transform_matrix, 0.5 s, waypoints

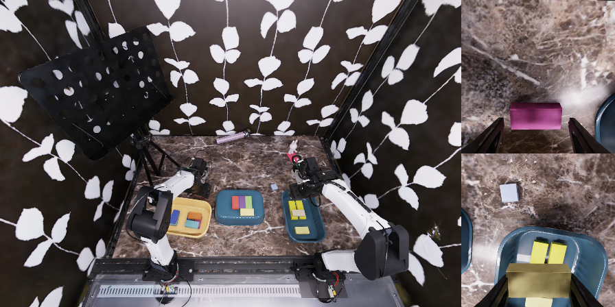R 284 -248 120, 26 3 -97, 16 -99 1, 60. L 335 208 28, 18 -5 -98, -27 -96 0, 75. Camera -101 71 899, 62 -2 -78, -1 -100 2
right matrix: 0.953 0.161 0.256 0.284 0.158 -0.987 0.033 -0.248 0.258 0.009 -0.966 0.120; gripper: 0.060
left matrix: 0.946 -0.270 0.178 0.335 -0.266 -0.963 -0.049 0.208 0.184 -0.001 -0.983 0.028; gripper: 0.075

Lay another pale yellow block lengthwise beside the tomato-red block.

right matrix: 0.469 0.871 0.146 0.262 0.849 -0.490 0.196 -0.088 0.242 0.032 -0.970 0.123; gripper: 0.050
left matrix: 0.920 -0.202 0.335 0.295 -0.179 -0.979 -0.099 0.214 0.348 0.031 -0.937 0.139
